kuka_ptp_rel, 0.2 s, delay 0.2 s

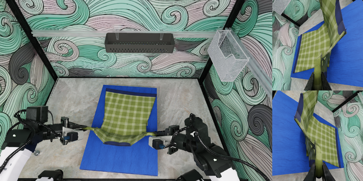R joints 23 35 47 -46 -30 -67, 161 -142 267, 46 74 -48, 76 -4 65, 11. L joints -2 48 51 -55 52 91, 189 165 263, 35 -80 -48, -77 4 -63, 11. Camera -117 -55 885, 64 0 -77, 0 -100 1

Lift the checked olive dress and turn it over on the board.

R: PTP_REL {A1 1.15, A2 -1.17, A3 -1.22, A4 0.25, A5 1.01, A6 0.99}
R: GRIP(0.0)
L: PTP_REL {A1 0.67, A2 -0.79, A3 -1.00, A4 -0.68, A5 0.58, A6 0.64}
L: GRIP(0.0)
